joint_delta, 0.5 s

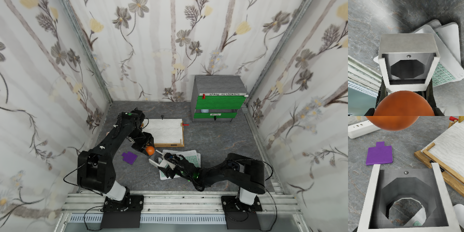R joints 69 106 35 49 10 4, 192 106 84, 49 79 -37, 84 -54 -1, 75. L joints -13 89 76 -80 27 -71, 227 180 165, -18 -40 -90, 87 -50 5, 50. Camera -107 61 878, 63 -1 -78, 0 -100 2

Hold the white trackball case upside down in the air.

R500513518503482486459 L469505449542517459496
